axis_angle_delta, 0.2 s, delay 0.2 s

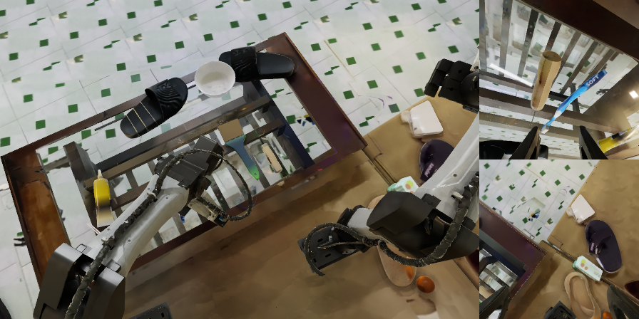R 156 -518 317, 32 -33 -89, -74 -67 -1, 93. L 252 39 72, 21 12 -97, -49 87 -1, 38. Camera 11 -1 860, 32 -14 -94, -40 -92 0

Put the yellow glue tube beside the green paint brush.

right position: 0.0 0.0 0.0
left position: 4.0 8.4 1.3; rotation: -0.09 0.06 0.99 53.2; gripper: 5.0
